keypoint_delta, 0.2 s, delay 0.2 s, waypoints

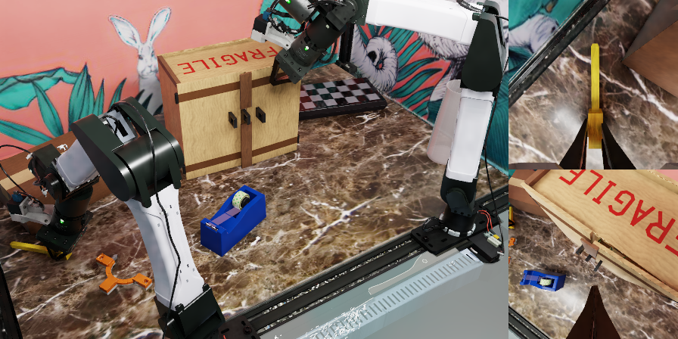R 45 541 989, -53 80 28, 47 0 88, 0. L -390 780 729, -39 91 9, 25 1 97, 17. Camera 797, 0 62 78, 100 0 0

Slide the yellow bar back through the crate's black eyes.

R500501500501500501501500501 L502452499497500488503500516
